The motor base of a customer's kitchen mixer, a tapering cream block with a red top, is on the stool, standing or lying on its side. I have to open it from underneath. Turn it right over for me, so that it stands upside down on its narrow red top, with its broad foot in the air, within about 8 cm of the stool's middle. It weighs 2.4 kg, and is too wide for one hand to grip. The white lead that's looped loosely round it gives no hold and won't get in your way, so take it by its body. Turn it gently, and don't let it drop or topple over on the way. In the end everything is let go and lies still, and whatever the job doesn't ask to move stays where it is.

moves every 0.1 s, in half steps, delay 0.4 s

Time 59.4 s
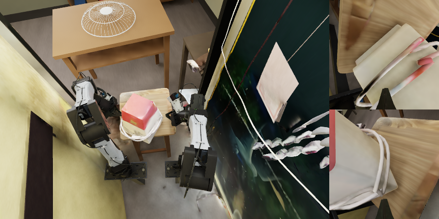C562 R502700345428559536565541564000 L447701346560580494571451550000

R455468431539464534500 L500462504505480497500
R462474439531466528500 L499470503505484497500
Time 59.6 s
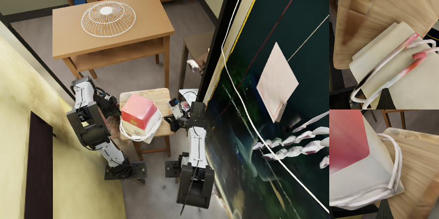C562 R499698340423548542560533573000 L448698346561579496568451554000

R475482459519476519500 L497480504504490498500
R485490472508484511500 L496486502502494499500
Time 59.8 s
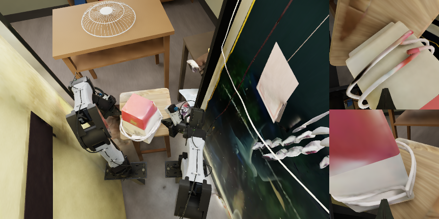C562 R496695334417536542552526581000 L449695346562578500564449558000

R493494483506490506500 L496490502
R495498487505494504500 L495492503
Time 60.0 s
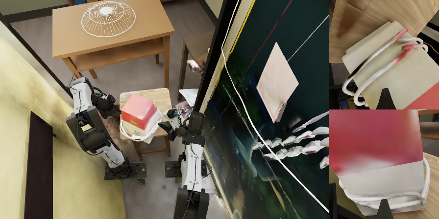C562 R493693330411525539544520588000 L449693346563578504560448561000

R495498491506496503500 L495492503
R496498493506496503500 L495492503
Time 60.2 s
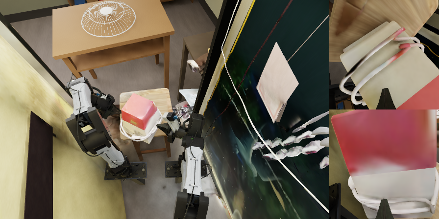C562 R491691327408520535539519590000 L449692346564577505558448562000

R498502492 L495492503
R499502494 L496492505
